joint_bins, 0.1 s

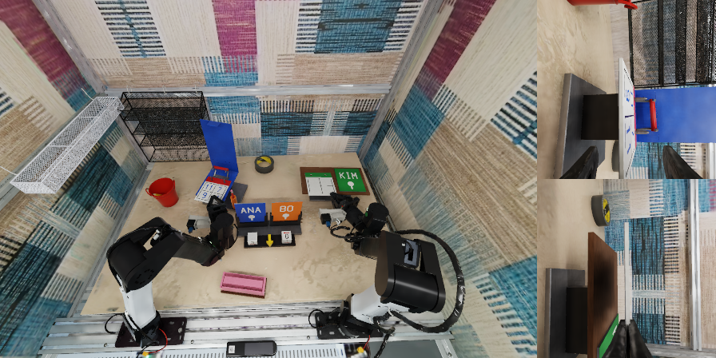R joints -19 92 26 57 -45 -93, 393 -315 141, 89 44 -10, 11 -1 99, 4. L joints -42 113 41 60 -62 -97, 401 147 101, 93 35 -10, 12 -4 99, 59. Camera -66 -59 784, 65 -1 -76, -3 -100 -1

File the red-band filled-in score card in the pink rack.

128 128 128 128 128 128 0 128 128 128 128 128 128 157
